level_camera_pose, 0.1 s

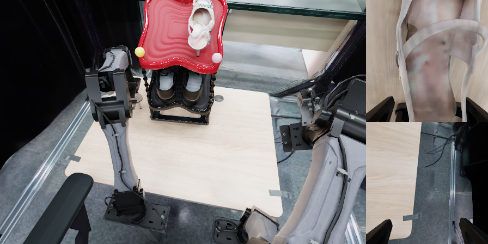R 337 449 290, 32 83 47, 95 -31 -9, 92. L -224 634 615, 1 99 12, 4 -12 99, 91. Camera 700, 0 79 61, 100 0 0
R584612323532583547595469491092 L444658404501599512504488599091

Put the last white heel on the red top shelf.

L444664405500599513505487599092
